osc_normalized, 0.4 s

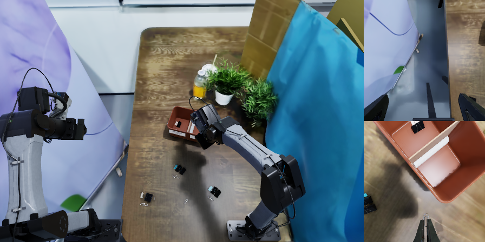R 342 -129 133, 35 11 -93, 58 -80 12, 5. L 274 352 312, 46 0 -89, 0 -100 0, 92. Camera -111 -20 965, 55 -1 -84, 0 -100 1

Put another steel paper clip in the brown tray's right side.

[0.571, 0.089, -0.024, -0.075, -0.230, 0.405, 1.00, 0.000, 0.000, 0.000, 0.000, 0.000, 0.000, -1.00]
